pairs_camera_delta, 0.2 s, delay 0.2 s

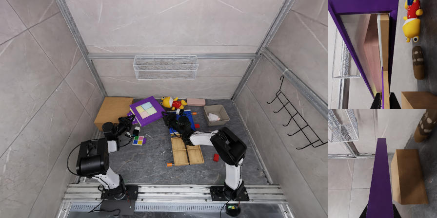R -4 35 882, -68 -53 50, 2 67 74, 23. L -201 54 878, 60 -60 54, -2 66 75, 10. Camera 892, 0 -65 -76

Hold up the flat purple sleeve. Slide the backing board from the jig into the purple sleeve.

R: position x=-1 y=+0 z=-3 rotation rx=-0.2 ry=-0.3 rz=-0.3 grip=-23 | L: position x=-1 y=-2 z=-3 rotation rx=-0.2 ry=+0.9 rz=-0.9 grip=+26
